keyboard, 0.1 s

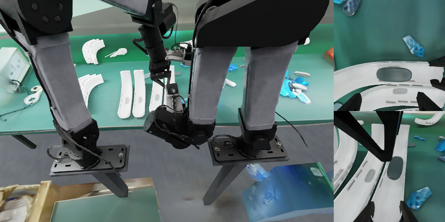R -3 434 383, -16 34 93, 99 0 17, 37. L -14 379 471, 24 97 1, -2 1 -100, 75. Camera 458, -3 77 64, 100 3 0

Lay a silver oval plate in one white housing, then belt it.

R> d1 r3 w1 l1 x37 L> a11 r4 s3 x8
